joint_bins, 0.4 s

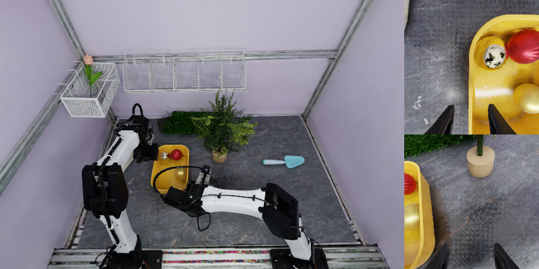R joints 71 119 92 -55 50 87, 257 47 97, 75 -17 -64, -30 -95 -9, 53. L joints -2 106 88 -61 5 -3, 388 277 102, 18 -9 -98, 0 -100 9, 39. Camera -121 46 879, 64 0 -77, -1 -100 -1

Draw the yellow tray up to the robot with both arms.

125 168 202 92 116 137 124 128 128 128 128 128 128 108
